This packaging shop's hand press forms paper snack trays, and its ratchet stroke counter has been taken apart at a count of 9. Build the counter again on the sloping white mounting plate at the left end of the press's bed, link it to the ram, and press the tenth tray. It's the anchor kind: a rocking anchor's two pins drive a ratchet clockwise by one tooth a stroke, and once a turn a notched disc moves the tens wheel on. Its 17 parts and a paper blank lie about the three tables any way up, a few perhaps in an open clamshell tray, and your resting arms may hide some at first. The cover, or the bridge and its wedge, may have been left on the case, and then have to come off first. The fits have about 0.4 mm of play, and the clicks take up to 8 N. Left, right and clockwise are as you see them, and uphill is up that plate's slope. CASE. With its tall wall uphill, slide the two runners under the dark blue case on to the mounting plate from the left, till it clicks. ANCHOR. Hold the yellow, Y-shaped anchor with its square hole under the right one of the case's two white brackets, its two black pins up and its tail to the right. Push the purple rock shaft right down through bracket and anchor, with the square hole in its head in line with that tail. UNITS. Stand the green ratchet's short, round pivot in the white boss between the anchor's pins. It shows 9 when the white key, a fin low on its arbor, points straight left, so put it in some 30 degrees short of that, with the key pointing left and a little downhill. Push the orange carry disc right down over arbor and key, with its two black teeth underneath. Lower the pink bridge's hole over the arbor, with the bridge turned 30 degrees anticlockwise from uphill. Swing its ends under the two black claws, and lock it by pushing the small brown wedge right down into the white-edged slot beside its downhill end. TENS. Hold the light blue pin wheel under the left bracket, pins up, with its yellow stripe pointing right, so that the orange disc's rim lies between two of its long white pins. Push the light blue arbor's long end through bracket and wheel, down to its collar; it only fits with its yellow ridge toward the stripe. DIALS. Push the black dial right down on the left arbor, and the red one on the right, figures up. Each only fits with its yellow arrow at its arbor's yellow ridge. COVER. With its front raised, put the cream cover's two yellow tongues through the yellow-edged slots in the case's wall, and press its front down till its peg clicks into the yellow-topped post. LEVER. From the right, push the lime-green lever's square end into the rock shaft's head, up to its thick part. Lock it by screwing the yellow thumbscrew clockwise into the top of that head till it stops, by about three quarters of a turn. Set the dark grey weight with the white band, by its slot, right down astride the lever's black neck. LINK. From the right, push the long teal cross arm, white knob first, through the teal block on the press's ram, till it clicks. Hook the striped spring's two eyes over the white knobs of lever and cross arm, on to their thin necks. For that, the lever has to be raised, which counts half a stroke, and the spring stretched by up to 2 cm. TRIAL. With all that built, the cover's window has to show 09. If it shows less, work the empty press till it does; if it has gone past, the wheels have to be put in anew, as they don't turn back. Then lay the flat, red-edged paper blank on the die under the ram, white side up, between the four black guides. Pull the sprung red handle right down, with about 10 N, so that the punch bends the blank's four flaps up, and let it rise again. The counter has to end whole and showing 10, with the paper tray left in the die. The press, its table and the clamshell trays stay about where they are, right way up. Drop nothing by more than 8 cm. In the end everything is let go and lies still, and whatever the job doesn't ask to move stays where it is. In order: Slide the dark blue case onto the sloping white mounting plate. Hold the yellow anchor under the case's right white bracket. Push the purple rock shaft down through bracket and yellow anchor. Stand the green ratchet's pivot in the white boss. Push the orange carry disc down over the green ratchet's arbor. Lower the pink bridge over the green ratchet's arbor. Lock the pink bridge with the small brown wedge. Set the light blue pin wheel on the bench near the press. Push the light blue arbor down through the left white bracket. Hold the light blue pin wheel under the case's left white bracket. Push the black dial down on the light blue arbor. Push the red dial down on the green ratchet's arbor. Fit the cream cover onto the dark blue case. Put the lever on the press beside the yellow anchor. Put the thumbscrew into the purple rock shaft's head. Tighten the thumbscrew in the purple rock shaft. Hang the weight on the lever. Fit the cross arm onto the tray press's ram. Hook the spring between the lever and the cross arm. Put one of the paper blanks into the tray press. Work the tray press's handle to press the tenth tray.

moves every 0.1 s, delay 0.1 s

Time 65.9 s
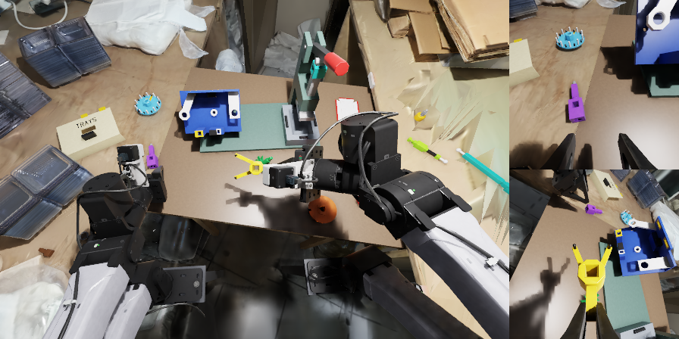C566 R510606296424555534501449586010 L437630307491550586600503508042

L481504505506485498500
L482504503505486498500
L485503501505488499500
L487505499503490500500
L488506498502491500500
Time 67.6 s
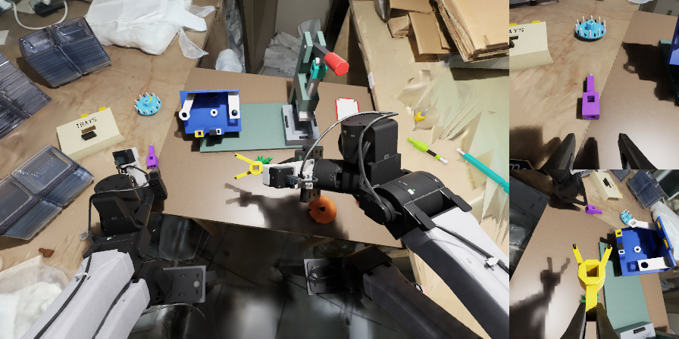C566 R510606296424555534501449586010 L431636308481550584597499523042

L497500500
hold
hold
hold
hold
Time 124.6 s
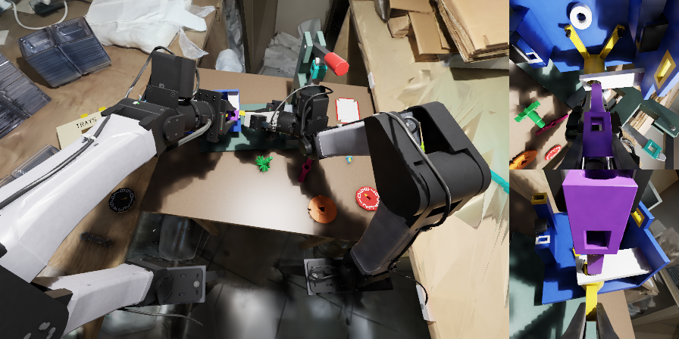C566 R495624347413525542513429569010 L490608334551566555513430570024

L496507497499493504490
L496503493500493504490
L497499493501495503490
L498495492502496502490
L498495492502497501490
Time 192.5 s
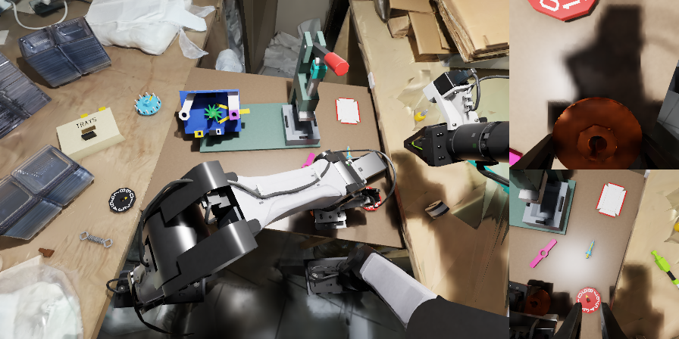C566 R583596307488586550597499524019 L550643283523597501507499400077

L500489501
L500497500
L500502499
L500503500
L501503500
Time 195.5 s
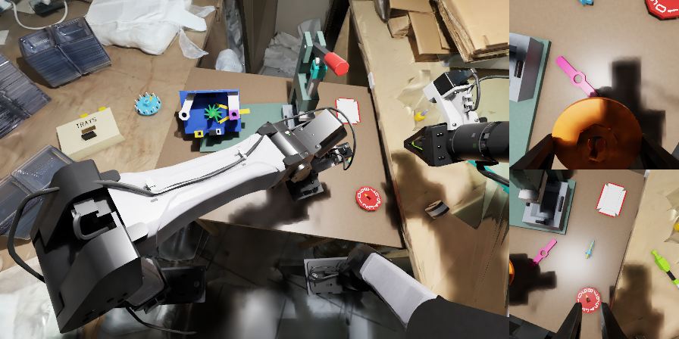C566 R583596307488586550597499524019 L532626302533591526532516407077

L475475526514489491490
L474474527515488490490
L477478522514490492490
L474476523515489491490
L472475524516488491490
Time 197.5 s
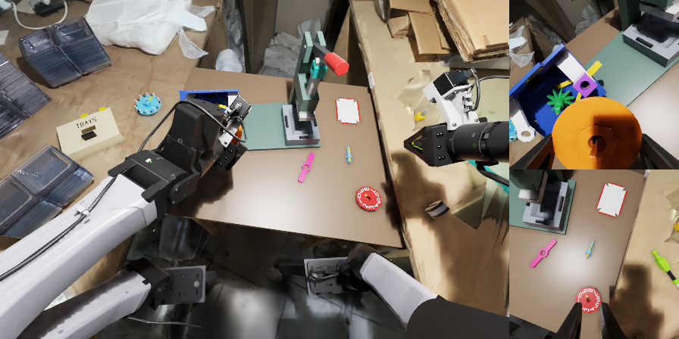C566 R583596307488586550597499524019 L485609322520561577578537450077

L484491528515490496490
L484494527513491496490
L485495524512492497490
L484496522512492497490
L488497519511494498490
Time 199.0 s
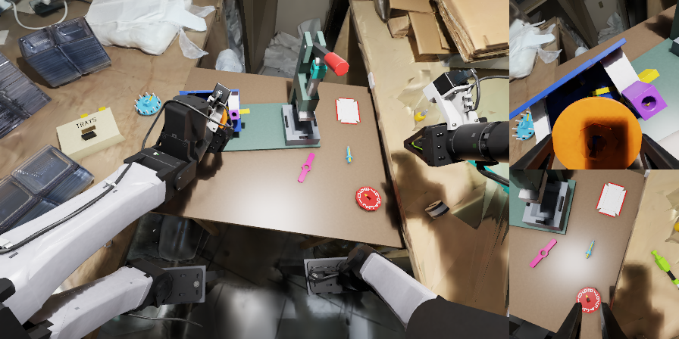C566 R583596307488586550597499524019 L476613336510551585586539467077

L498502506504499500490
L498501505504499500490
L498499505505499500490
L498498505505500500490
L498498505505500500490
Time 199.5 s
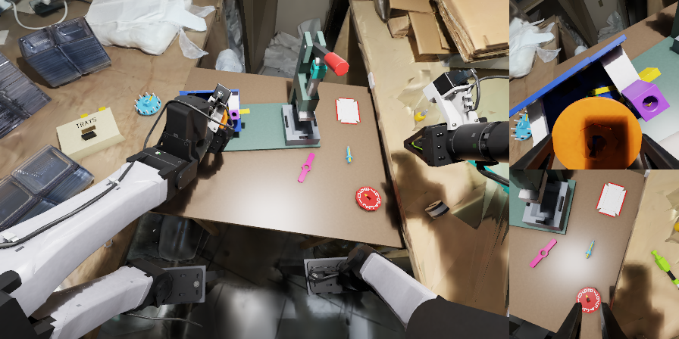C566 R583596307488586550597499524019 L476614336509552585586539467077

L498498505505499500490
L499498505505500499490
L499497505505500499490
L499496505505500499490
L501493504505500499490
L502493503504500499490
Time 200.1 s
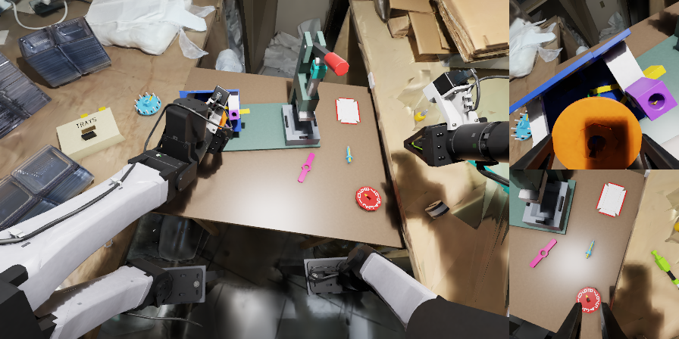C566 R583596307488586550597499524019 L475615337509550586586539468077

L501496502
hold
hold
L500502499
L500502499
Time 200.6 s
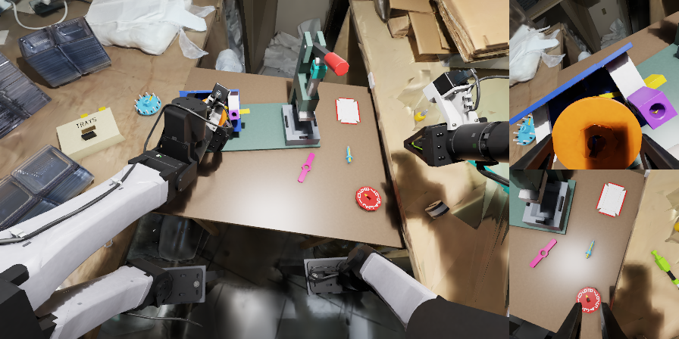C566 R583596307488586550597499524019 L475613338510547588586540469077

L499502499
L499502499
L499502499
hold
hold
L500500500
L501499501501501500490
L500500500
L500501500
L500502499500500500490
L500502500
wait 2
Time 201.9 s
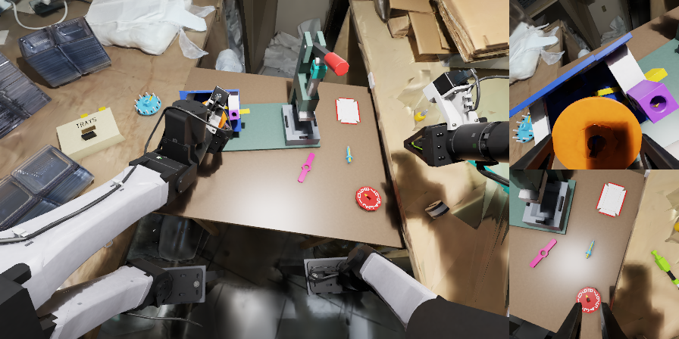C566 R583596307488586550597499524019 L475615337509548587586540469077

L500498501
L501497502
L500497501
L500498501
hold
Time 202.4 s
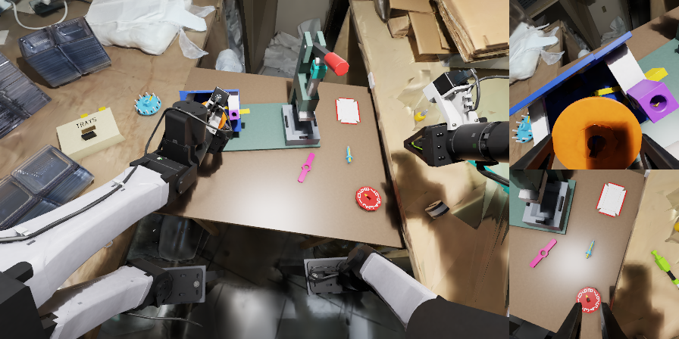C566 R583596307488586550597499524019 L475615337509548587586540469077

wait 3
L500502500499500500490
L500503500
L500505500498500501490
L500506500
L500507500497500501490
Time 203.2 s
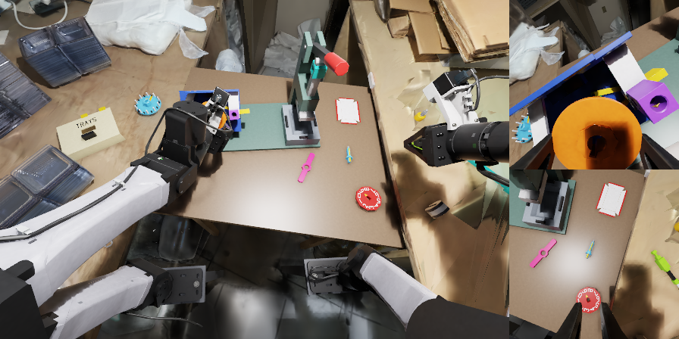C566 R583596307488586550597499524019 L475616337509548587586540469077

L500507500
L500505500
L500504500
L500503500
L500503500
L501501502500501500490
L502498504501501499490
L502499505
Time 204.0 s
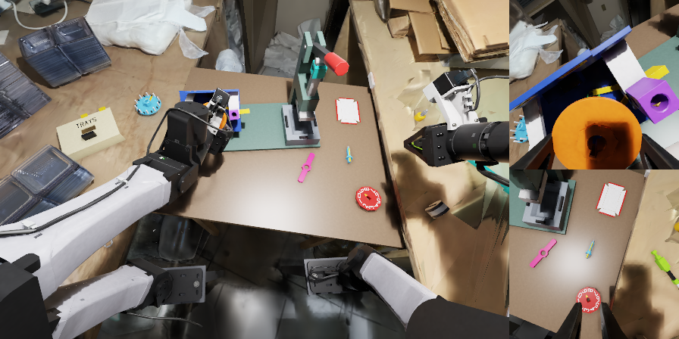C566 R583596307488586550597499524019 L475617337509548587586540469077

L502498505502501499490
L501500504
L499502503500500499490
L499502502
L501501501
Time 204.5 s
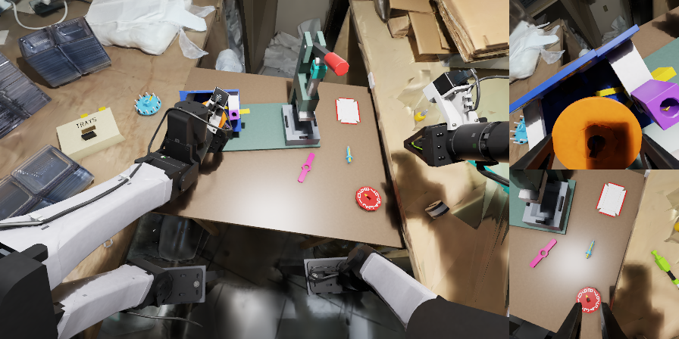C566 R583596307488586550597499524019 L474617339508548587587540470077

hold
L502500500
L502500500
L502500500
L502500500
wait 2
L502502500498501500490
L502505499497502500490
L502506501496502500490
L501507502495501500490
L501508504494501500490
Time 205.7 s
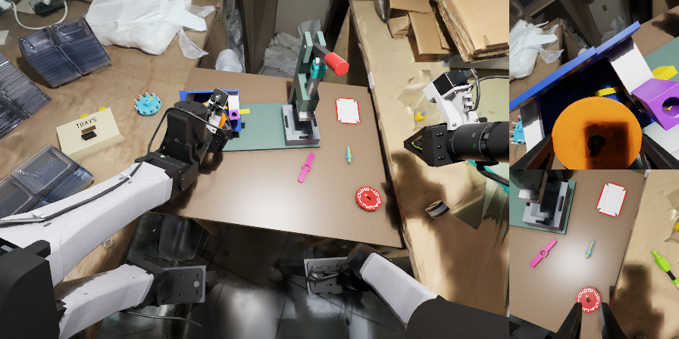C566 R583596307488586550597499524019 L474618339509548587587539469077

L501508504493501500490
L501507504493501500490
L501506503493501500490
L500503503494500501490
L500500504496499501490
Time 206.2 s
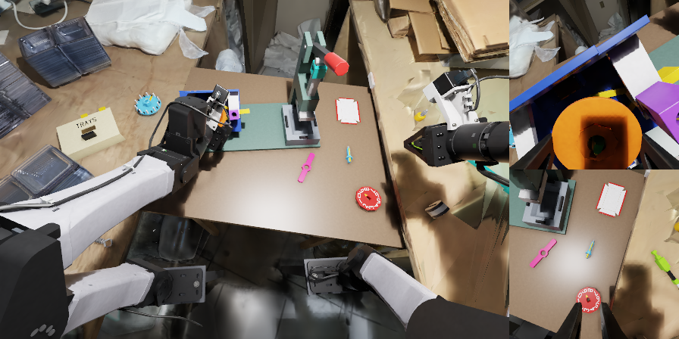C566 R583596307488586550597499524019 L474620341510551586587538468077

L500500502497499501490
L500499501
hold
hold
hold
hold
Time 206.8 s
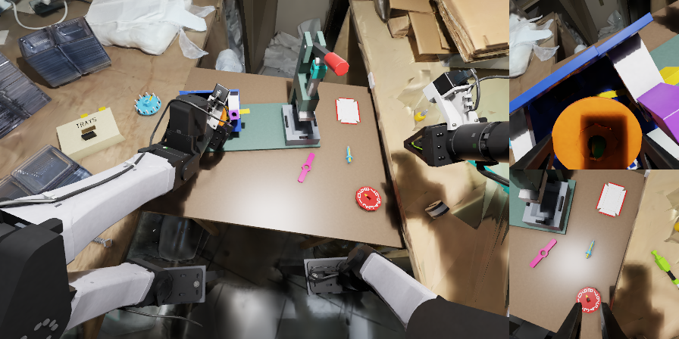C566 R583596307488586550597499524019 L474620342510552585587538467077

L501498503499500500490
L502498505500501499490
L502500506
L501502506
L501501507
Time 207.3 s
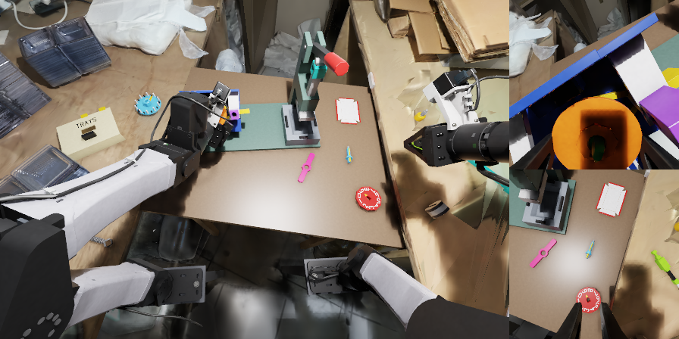C566 R583596307488586550597499524019 L474621343509553584586538467077

L502501507
L501503506501500500490
L499504505
L499503503
L499502502
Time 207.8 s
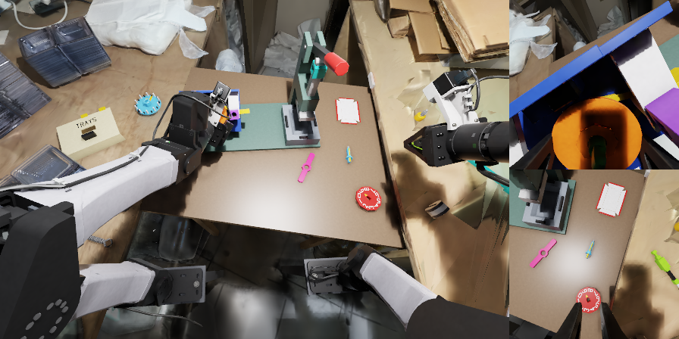C566 R583596307488586550597499524019 L474622345509554584587537467077

hold
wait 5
L501503499499504503490
L502505497498507506490
L502504497498509508490
L502504497498510508490
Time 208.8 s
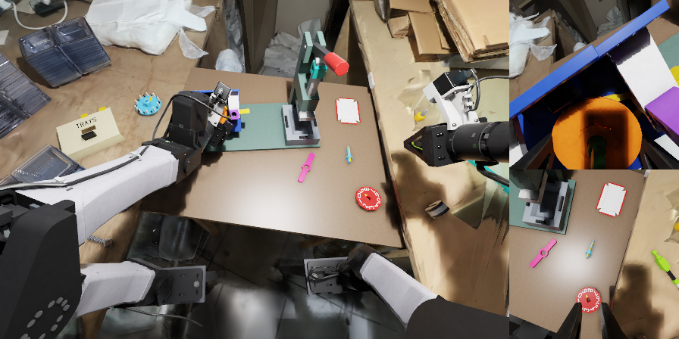C566 R583596307488586550597499524019 L474622345509554584585540465077

L501502498498507506490
L499500499499505505490
L499500499499503503490
L500500499499502502490
hold
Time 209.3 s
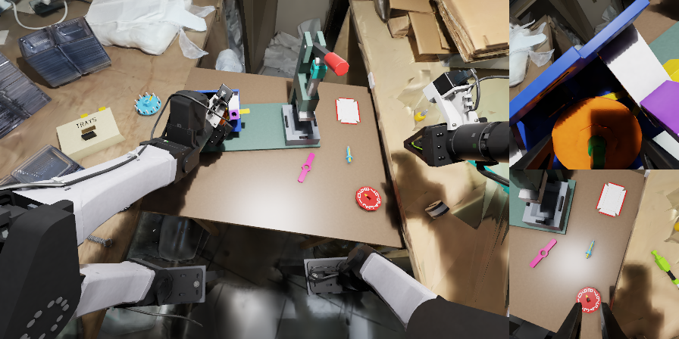C566 R583596307488586550597499524019 L474622345511554583580545460077

hold
hold
L500500499499500500490
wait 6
L500500499499500500514
L500500499499500500508
L500500499499500500507
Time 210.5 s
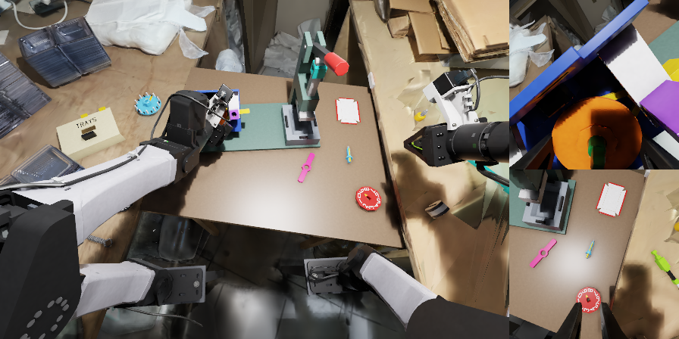C566 R583596307488586550597499524019 L474622345511554583580545460082

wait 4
L499502495498500501500
L497503492497499501500
L495502484495499501500
L493502476493498501500
L491500465489496500500
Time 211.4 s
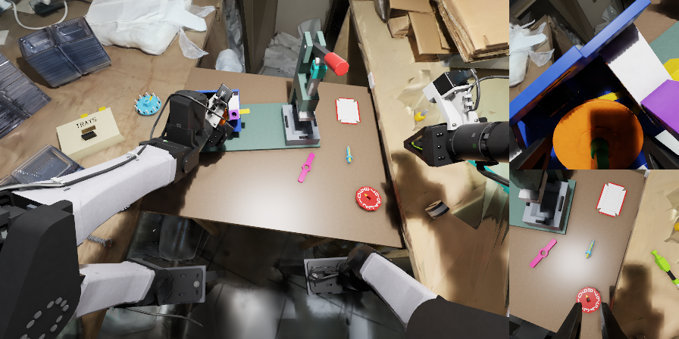C566 R583596307488586550597499524019 L474622344511555583580544460085

L490500457487494499500
L490497453484490496500
L492496450481487495500
L496493454480485494500
L501484460480484494500
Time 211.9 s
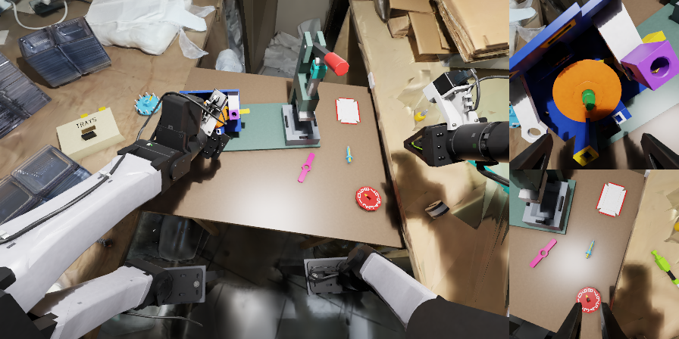C566 R583596307488586550597499524019 L472620331509567573585534459085

L512481468483487494500
L520483472484489495500
L528493475484493497500
L532503479483496500500
L526510482484497502500
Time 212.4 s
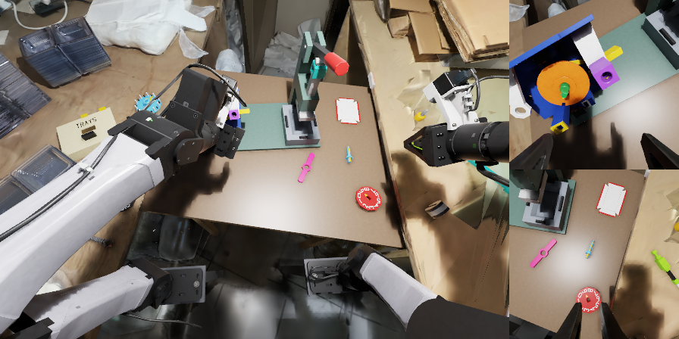C566 R583596307488586550597499524019 L483611324511578562591517461085

L526511481485497503500
L528508479486498504500
L524506482489498503500
L524507480488498504463
L524509477487498506463
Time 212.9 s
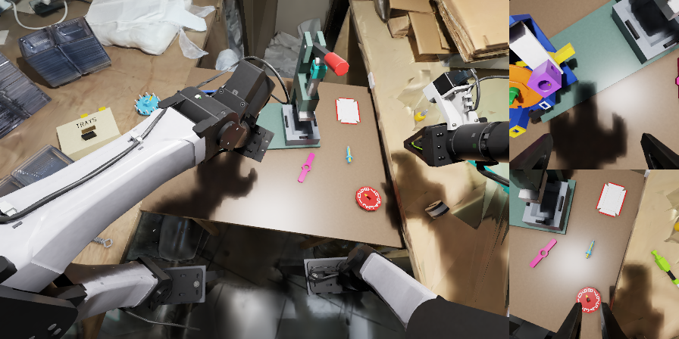C566 R583596307488586550597499524019 L498613320512587548590511458077

L519507480490498506481
L521509476490499506500
L520509473489498507500
L525509471488498508500
L527510469488499509500
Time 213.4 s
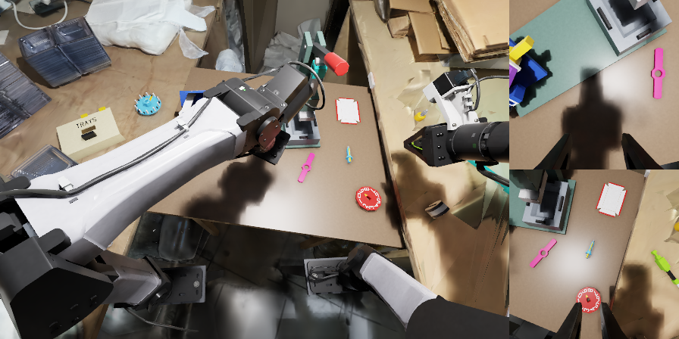C566 R583596307488586550597499524019 L510614314510592538589509456049

L522511466489498510500
L518512465489498511500
L516511466490499511500
L515511468491499511500
L514512475491499509500
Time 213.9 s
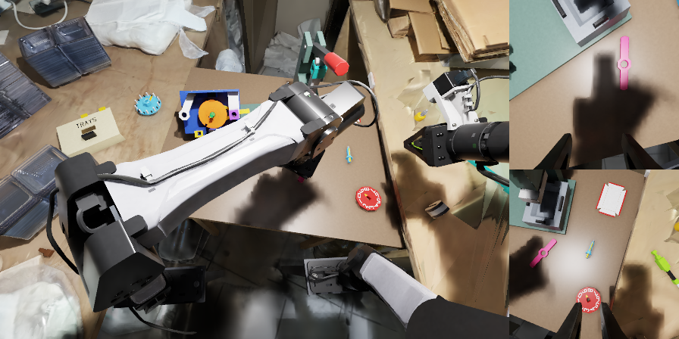C566 R583596307488586550597499524019 L525616305506595529588509453049

L513513481491500508500
L512515492491501506500
L511516499492501505500
L509517504492501504500
L507518506492501503500
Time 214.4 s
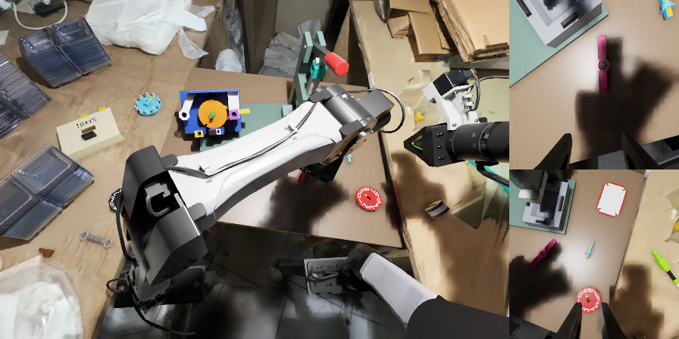C566 R583596307488586550597499524019 L536620304506597523587506452049

L503518508492500503500
L501518509493500504500
L500518508493500504500
L500518506493501504500
L498517504493501504500
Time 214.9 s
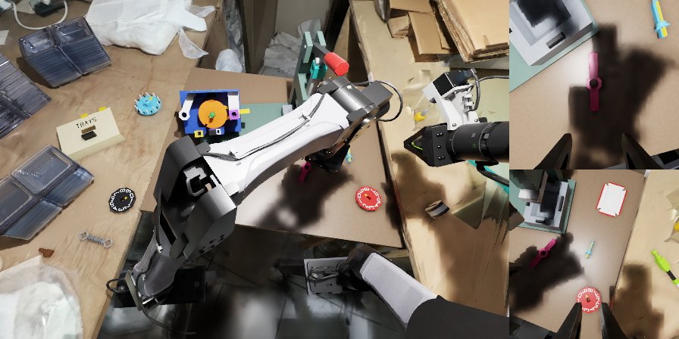C566 R583596307488586550597499524019 L541624310509598518588501453049

L497517504493501504500
L496516503494501505500
L495515501494502505500
L493513498495502505500
L492513497495502505500
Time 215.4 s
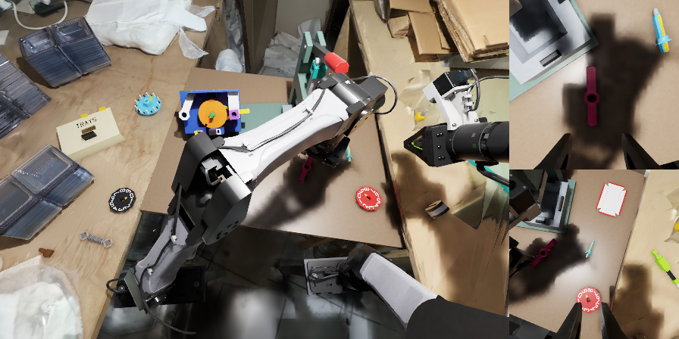C566 R583596307488586550597499524019 L544628315510598516589498454049

L493512498495501505500
L493513498495501505500
L493513498495501505500
L492513497496501505500
L492511498497501505500
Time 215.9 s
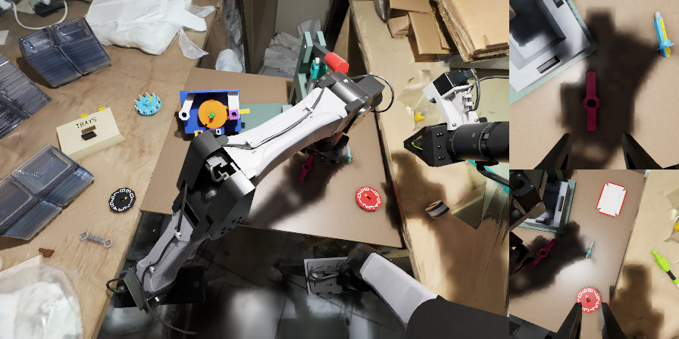C566 R583596307488586550597499524019 L545629316511598514589497454049

L493510498497501505500
L493510498497501505500
L493510497497501505500
L491509496497501505500
L491509495497501505500
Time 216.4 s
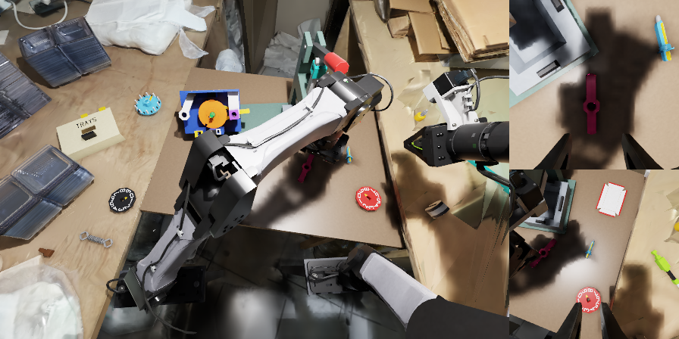C566 R583596307488586550597499524019 L545630317511598515589497454049

L491509495497501505500
L491509495497501505500
L491509495497501505500
L492508495497501505500
L494507496498500504500
L496505497
L498501499
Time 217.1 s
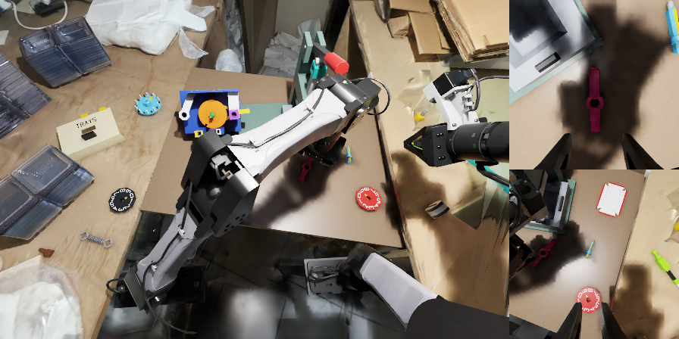C566 R583596307488586550597499524019 L543632316508599512589499454049

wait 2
L502501502501500499500
L505503504502499498500
L506509506502499497500
L508512507503499497500
L509516508503499496500
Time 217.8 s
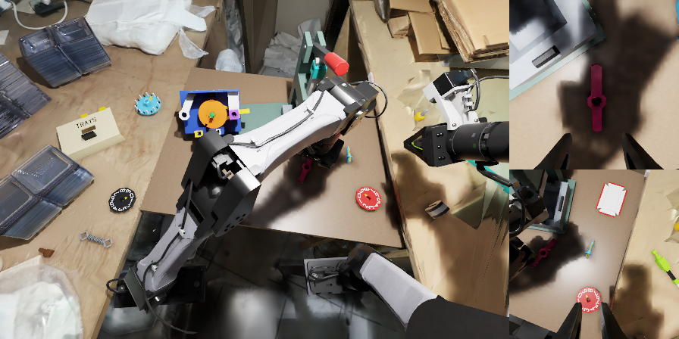C566 R583596307488586550597499524019 L542634315505599510589500454049

L511515510504499495500
L511516510504499495500
L512514510504499495500
L512513510504499495500
L511513510504499495500
